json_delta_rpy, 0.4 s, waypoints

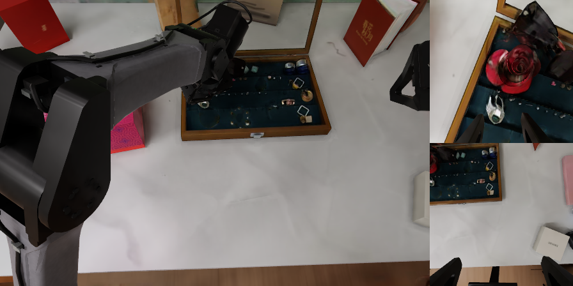R 275 -272 305, 44 0 -90, 0 -100 0, 92. L 480 30 77, 52 10 -85, 38 -91 13, 44. Camera 56 -2 559, 49 1 -87, 1 -100 0

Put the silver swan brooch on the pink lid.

{"right": {"position": {"x": -0.1, "y": 0.0, "z": 0.1}}, "left": {"position": {"x": -2.9, "y": 4.2, "z": -46.7}, "rotation": {"roll": 2.9, "pitch": 1.5, "yaw": 2.4}}}
